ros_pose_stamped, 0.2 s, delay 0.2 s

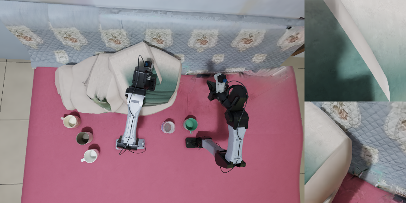R 348 -174 388, 78 39 -50, 44 -90 -2, 0. L 383 122 314, 49 -45 -75, -29 -89 35, 0. Camera 117 200 1220, 15 -9 -98, -1 -100 9
right_pose: {position: {x: 0.3477, y: -0.1743, z: 0.3877}, orientation: {x: -0.844, y: -0.189, z: -0.486, w: 0.122}}
right_gripper: {position: 0.0000}
left_pose: {position: {x: 0.3827, y: 0.1216, z: 0.3145}, orientation: {x: 0.930, y: -0.090, z: 0.282, w: 0.217}}
left_gripper: {position: 0.0000}

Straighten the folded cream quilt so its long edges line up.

right_pose: {position: {x: 0.3477, y: -0.1742, z: 0.3876}, orientation: {x: -0.844, y: -0.189, z: -0.486, w: 0.122}}
left_pose: {position: {x: 0.3760, y: 0.1184, z: 0.2667}, orientation: {x: 0.948, y: -0.107, z: 0.217, w: 0.208}}
